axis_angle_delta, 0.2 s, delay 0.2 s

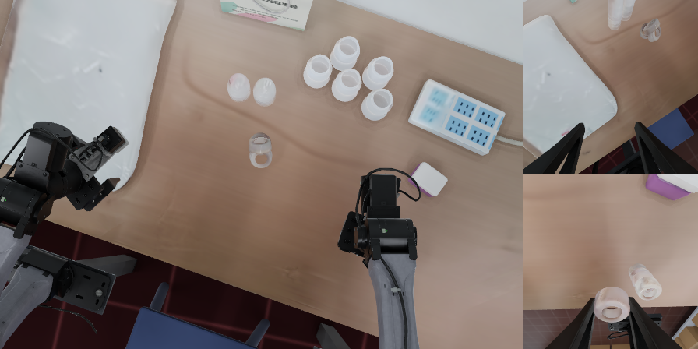R 265 -218 105, -1 -2 -100, -1 -100 2, 44. L 230 266 168, 39 -26 -89, -53 -85 1, 69. Camera 208 -39 1412, 8 3 -100, 33 -94 0

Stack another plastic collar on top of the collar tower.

right position: -1.2 -4.7 0.6; rotation: 0.08 -0.14 0.99 9.6; gripper: 3.3
left position: 0.0 0.0 0.0; gripper: 7.0
